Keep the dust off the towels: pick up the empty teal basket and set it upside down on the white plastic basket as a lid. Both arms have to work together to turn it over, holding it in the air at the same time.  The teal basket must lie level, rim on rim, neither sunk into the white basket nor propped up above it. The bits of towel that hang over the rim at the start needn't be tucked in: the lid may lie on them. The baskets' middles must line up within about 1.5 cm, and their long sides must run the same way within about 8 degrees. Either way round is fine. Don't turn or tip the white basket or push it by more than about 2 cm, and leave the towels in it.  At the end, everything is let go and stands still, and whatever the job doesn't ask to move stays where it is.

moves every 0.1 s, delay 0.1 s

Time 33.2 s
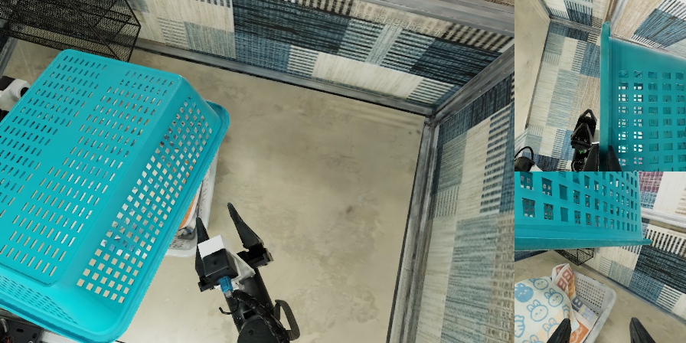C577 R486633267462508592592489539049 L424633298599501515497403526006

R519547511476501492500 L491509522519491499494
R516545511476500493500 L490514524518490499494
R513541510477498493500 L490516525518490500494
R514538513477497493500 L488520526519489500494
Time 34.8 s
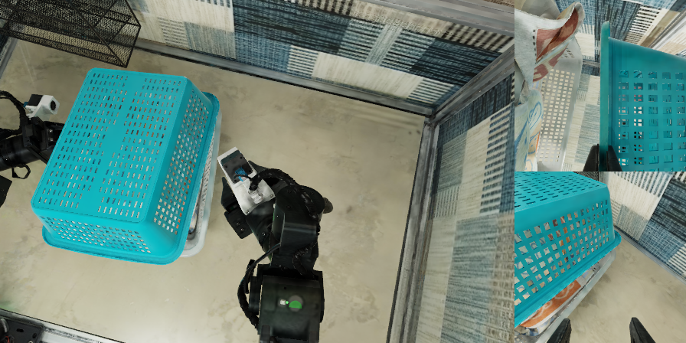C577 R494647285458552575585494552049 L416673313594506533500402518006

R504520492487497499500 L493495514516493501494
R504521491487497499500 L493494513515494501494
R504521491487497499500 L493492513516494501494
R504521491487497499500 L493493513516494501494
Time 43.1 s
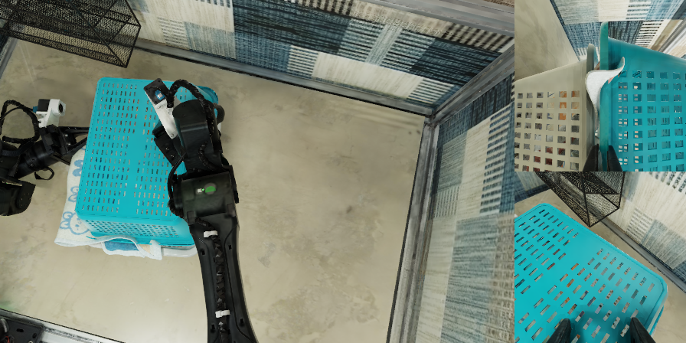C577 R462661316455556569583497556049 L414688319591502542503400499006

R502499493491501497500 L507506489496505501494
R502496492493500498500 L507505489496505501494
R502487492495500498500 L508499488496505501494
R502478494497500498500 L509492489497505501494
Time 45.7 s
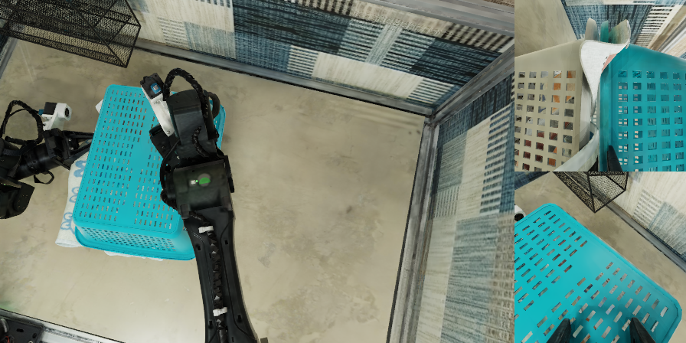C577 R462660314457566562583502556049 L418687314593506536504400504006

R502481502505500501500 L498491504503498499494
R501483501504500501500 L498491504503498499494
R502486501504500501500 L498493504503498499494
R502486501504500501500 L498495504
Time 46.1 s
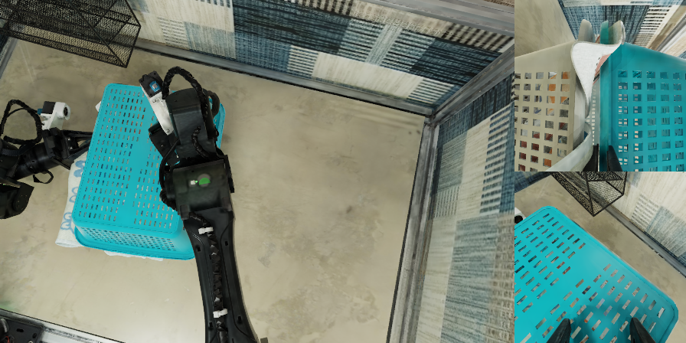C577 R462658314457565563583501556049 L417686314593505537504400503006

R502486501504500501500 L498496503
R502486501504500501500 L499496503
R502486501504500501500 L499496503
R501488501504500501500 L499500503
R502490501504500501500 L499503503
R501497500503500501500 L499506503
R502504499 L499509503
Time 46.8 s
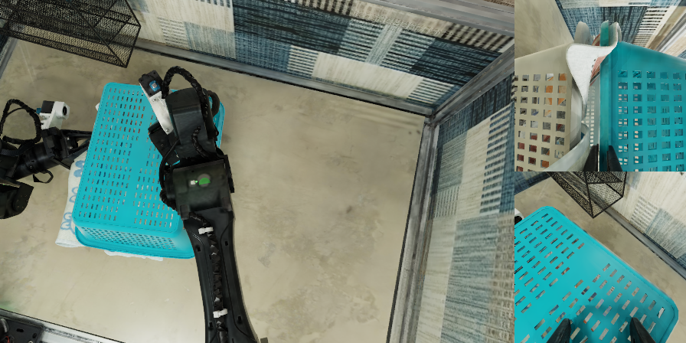C577 R461658315456564564583501556049 L417686315593504537504400502006

R502510498 L499511503
R502513497 L499509502
R502514496 L499507502
R502513496 L499504502
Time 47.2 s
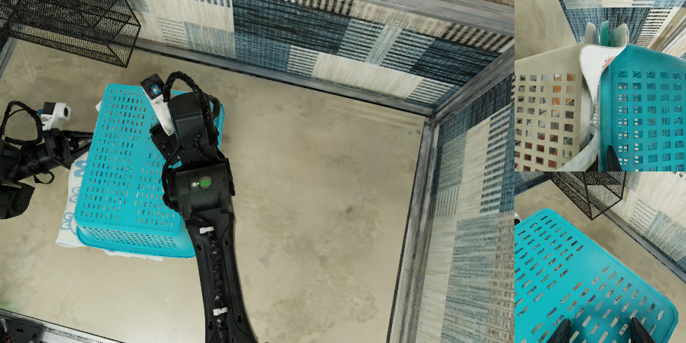C577 R461661316456561566583499556049 L417688315592505538504400503006

R502515495 L499503502
R502518494497500499500 L499503502
R503521493496501499500 L500503502
R504524493495501498500 L500503502
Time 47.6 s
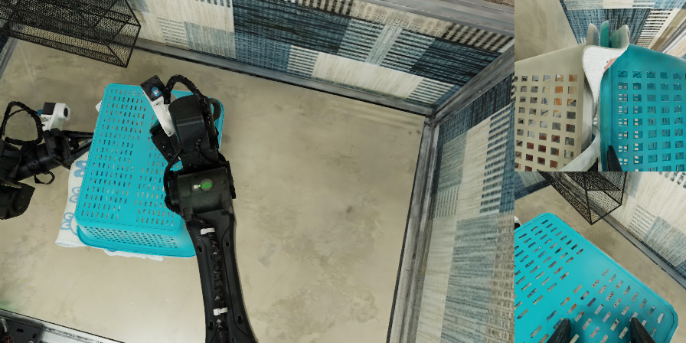C577 R461660316455558568582498557049 L417688315592505538504400503006

R504526493494501498500 L500502502
R504526492493501498500 L500502501
R505526491492501498500
R505526491491501498500
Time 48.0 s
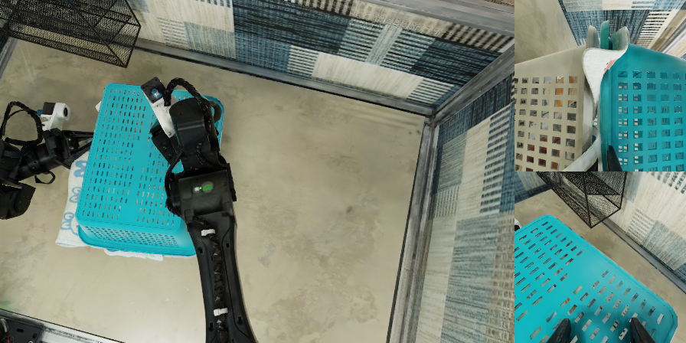C577 R461660317454556569582497557049 L417688315592505539504400502006

R505526491491501497500
R505526491491501497500 L500502501
R505526491491501497500
R506526491491501497500
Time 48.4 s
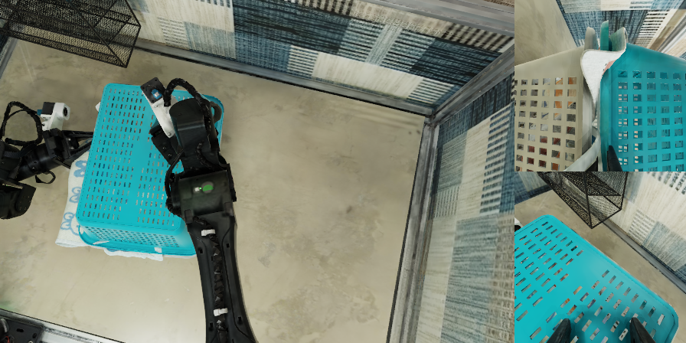C577 R460660317454556569582497557049 L417688315592504539504400500006

R506526491491501497500
R506526491491502497500
R506527491491502497500
R506527491491502497500
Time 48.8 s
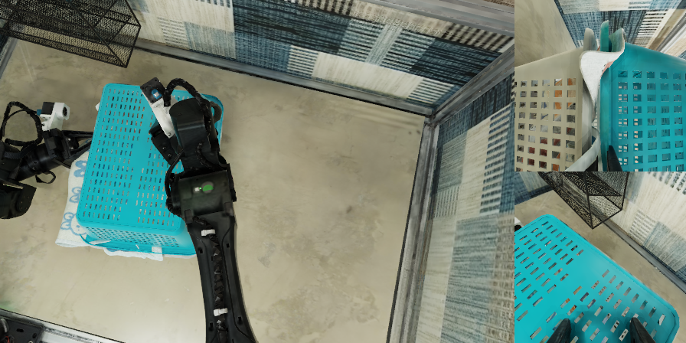C577 R460660316454556569582497557049 L417688315592503539504400500006

R506527491491502497500
R506527491491502497500
R506527491491502497500
R506526491491501497500
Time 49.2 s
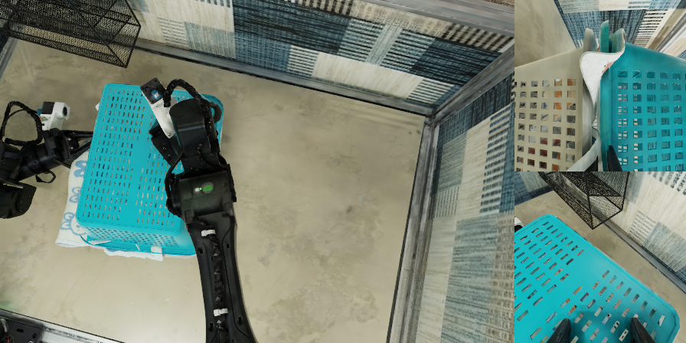C577 R460661316453555569582497557049 L417688316592503539503400500006

R506525491491501497500
R505525491491501497500
R505525491491501497500
R505525491491501497500
R505525491491501497500
R505525491491501497500
R505525491491501497500
R505525492491501497500
R505524492491501497500
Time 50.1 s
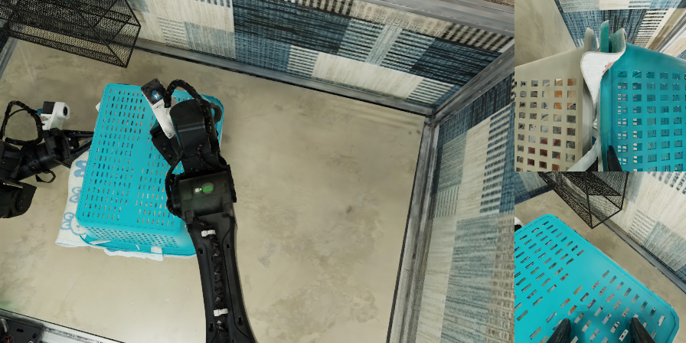C577 R460661316454555569582497557049 L417688316592503538503400500006

R504524491491501497500 L500500500499500500514
R504524490491501497500 L500498500499500500509
R504524490491501497500 L496498500500500501507
R504525490491501498500 L491504500
R503524490491501498500 L485503500
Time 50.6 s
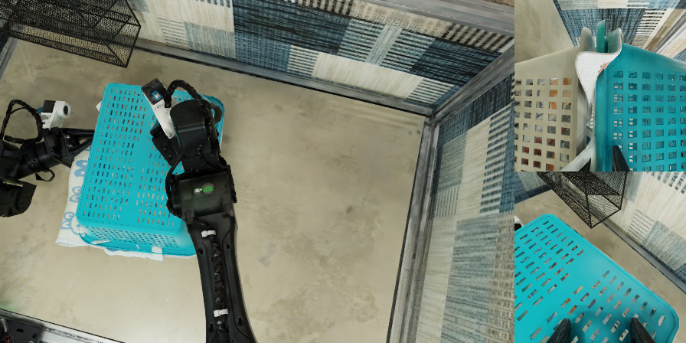C577 R461661316454555570582497557049 L417687316593502537502400502016

R503524490491500498500 L479502501
R504524491491501497500 L473500502
R505524491491501497500 L468496504501498502500
R505523492491501497500 L466487505502496502500
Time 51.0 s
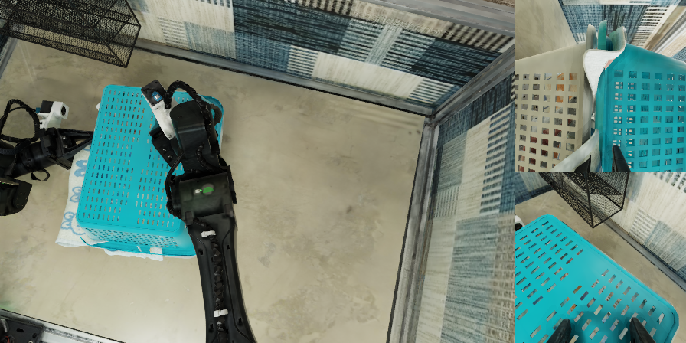C577 R460661316454556569582498557049 L414688315594503534502400504015

R505522492492501497500 L467478504503496502500
R505511492492501497500 L473466502503497502500
R504500492491501497500 L476461501503498502500
R510483489492501497500 L479461502502498502500
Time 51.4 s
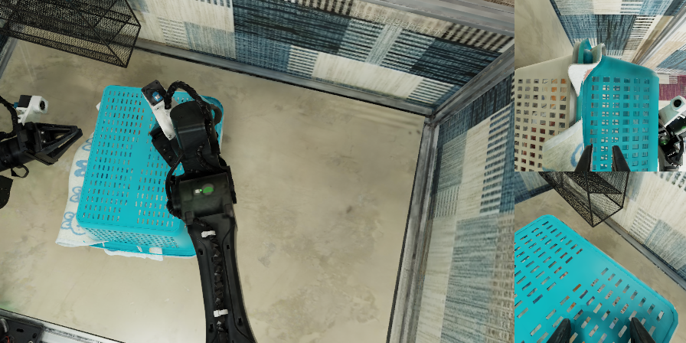C577 R461661315455558568582498557049 L405679316594502535501400502015

R515468489494501498500 L480462503501497502500
R523463488 L484472502500497502500
R532463486 L486480502499497502500
R538470483 L488487502499497502500
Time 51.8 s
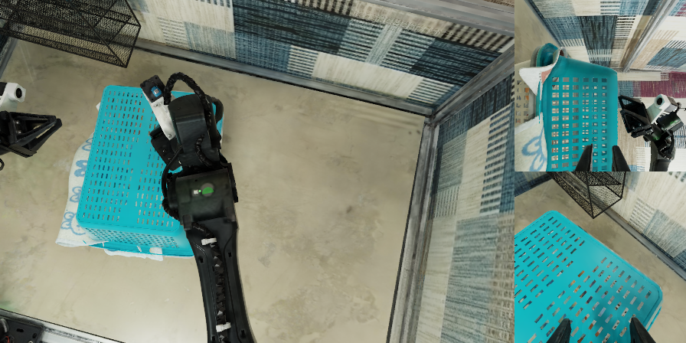C577 R464656311457564564583500556049 L402668317594501534501400500015

R539467478503498501500 L489493502499496502500
R536463475506497502500 L490495502500496502500
R533466474507496502500 L491496502501495502500
R524471480507496502500 L491496503502495502500
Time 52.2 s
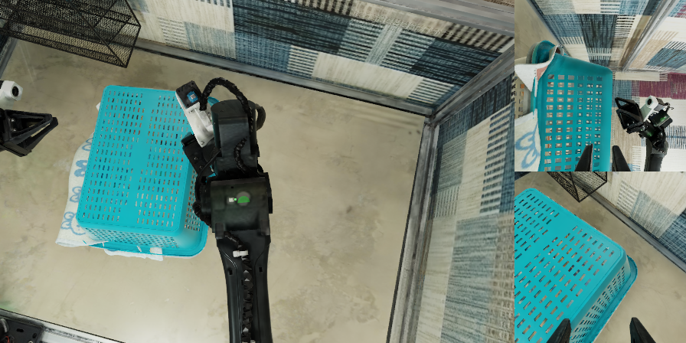C577 R479654306460567563585501553049 L401667317594502534501400504015

R519477484506496502500 L491495503503495502500
R515480486506496502500 L491495503503495502500
R514482487505496502500 L491494503504495502500
R513479488506496502500 L491494503504495502500
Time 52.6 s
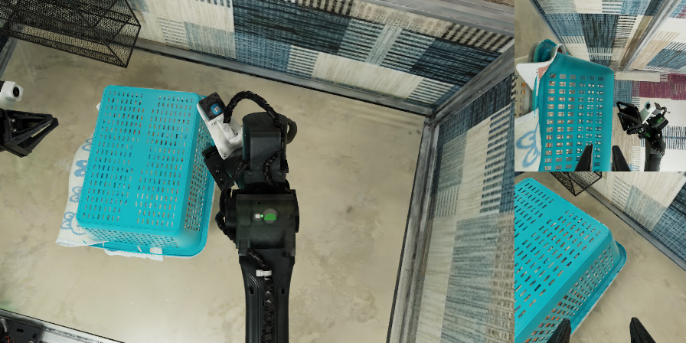C577 R486652301459567562584501554049 L401667317594503534501400505015

R510477490507496502500 L491494503504495502500
R507478491507496502500 L491494503504495502500
R506479492506497502500 L491494503504495502500
R505479493506497502500 L492495503503496502500
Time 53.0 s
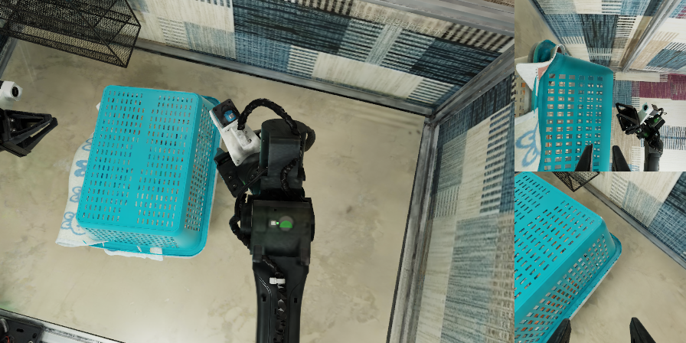C577 R491652299459566562584501554049 L401666317594503534501400504015

R506480492506497502500 L495499502502497502500
R506480492506497502500 L497503502
R504480493506498502500 L499504502
R501479495506498502500 L499503502
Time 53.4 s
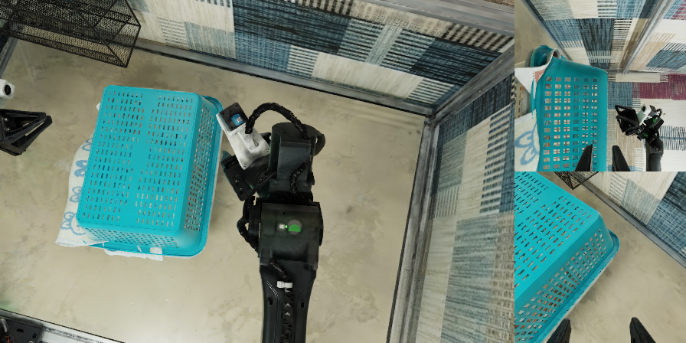C577 R493652297458566562584501555049 L399665317593503536503400501015

R498480496506498502500 L499503502
R498480497506497502500 L499502502
R498480497506498502500 L499502502
R498480498506498502500 L499502502
R498480498506498502500 L499502502
R498480498506498502500 L499502502
R498480498506498502500 L499502501
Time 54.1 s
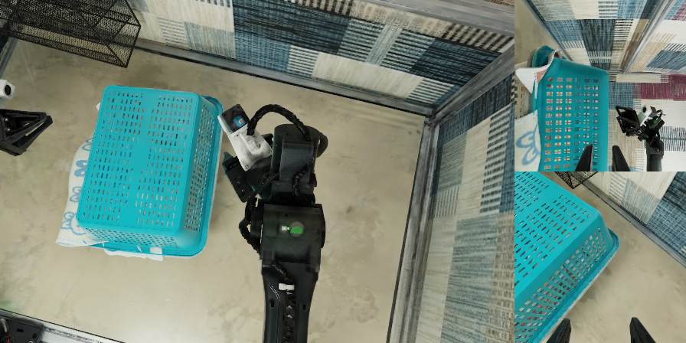C577 R494652297458566562584502555049 L399665317593503536503400501015

R498480498506498502500 L499502501
R498480498506498502500
R499481498506498502500
R500485499505499501500
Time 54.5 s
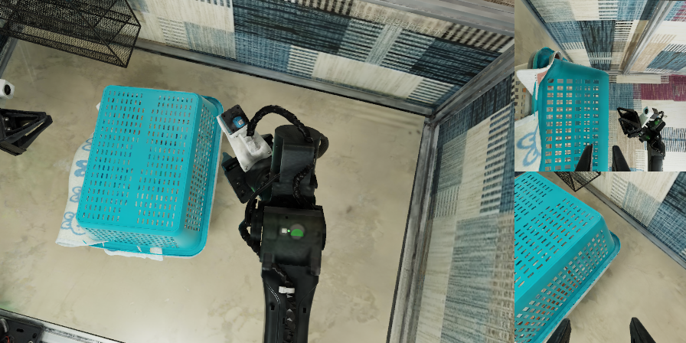C577 R493650296457565563583502556049 L399665317593503537503400501015

R500490501504499501500
R500495503
R501497504
R501498504
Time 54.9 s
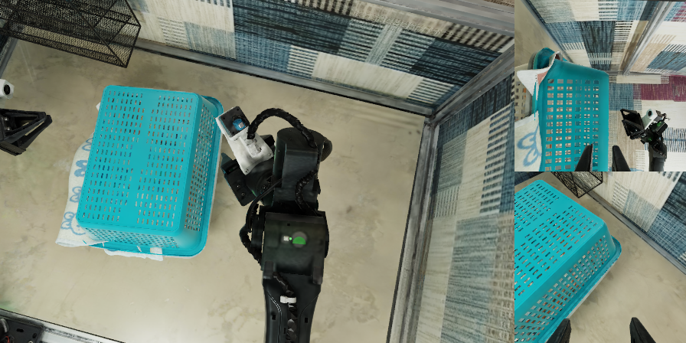C577 R493647295455563564583501556049 L399665317593503537503400501015

R501498504
R501498504
R501498504
R501498504
R501498504
R501498504
R501498504
R501499503
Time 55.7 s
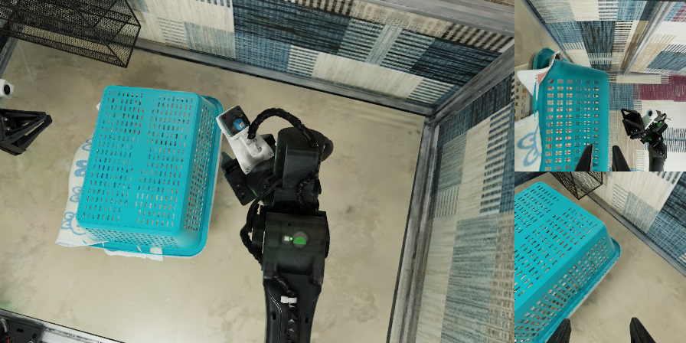C577 R493647296455562564582501557049 L399665317593503537503400501015

hold
hold
hold
L500501500500500500540
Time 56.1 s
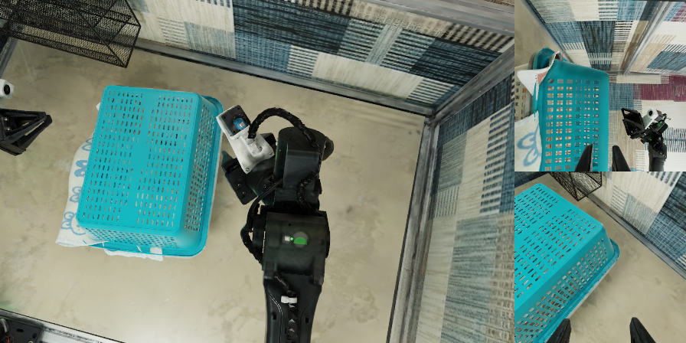C577 R493647296455562565582500557049 L399665317593503537503400501015

L500501500500500500540
L500501500500500500540
L500501500500500500539
L500501500500500500529
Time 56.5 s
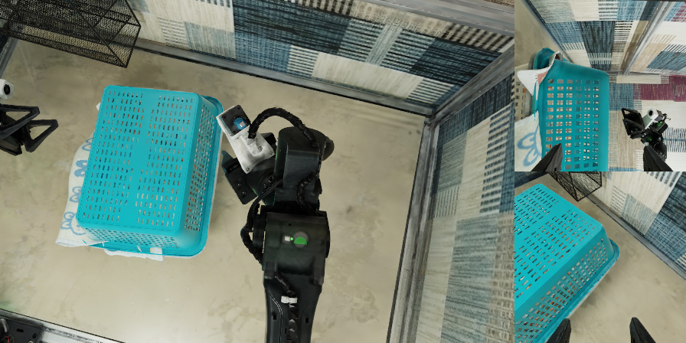C577 R493647296455562565582500557049 L399665317593503537503400501074

L500501500499500500510
hold
hold
hold
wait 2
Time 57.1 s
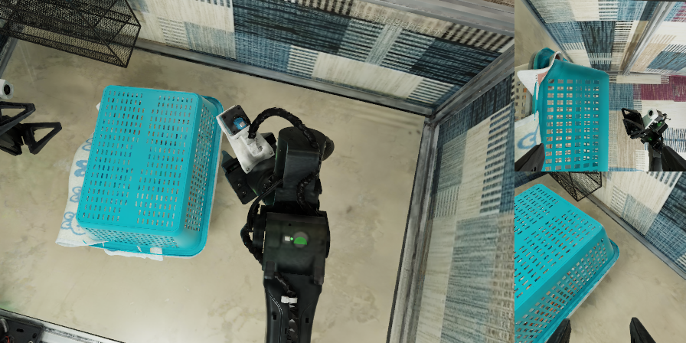C577 R493647296455562565582500557049 L399665317593503537503400501093

hold
hold
hold
hold
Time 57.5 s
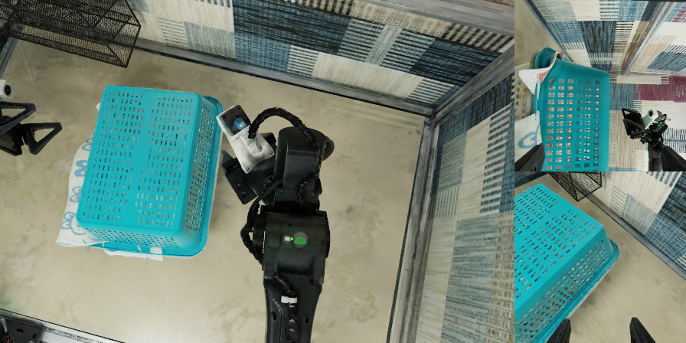C577 R493647296455562565582500557049 L399666317593504537503400502093

hold
hold
hold
hold
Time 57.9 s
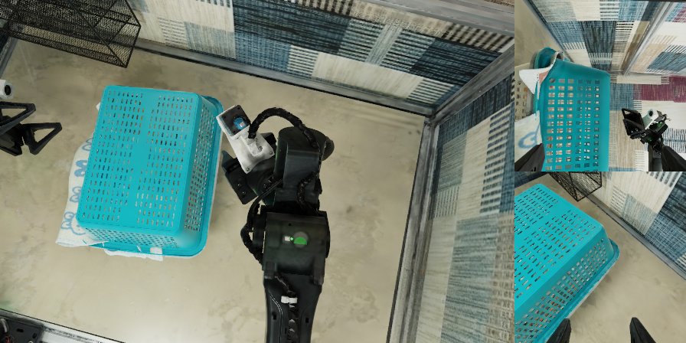C577 R493647296455562565582500557049 L399666317593504537503400502093

hold
hold
hold
hold
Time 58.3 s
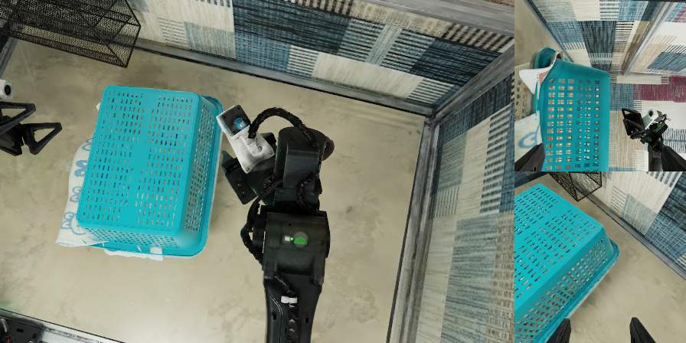C577 R493647296455562565582500557049 L399666317593504537503400502093

hold
hold
hold
hold
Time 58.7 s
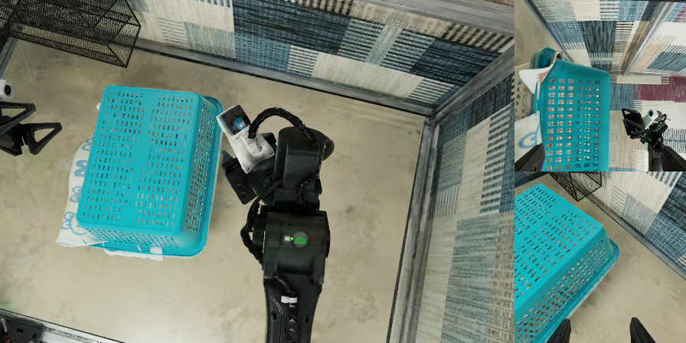C577 R493647296455562565582500557049 L399666317593504537503400502093

done
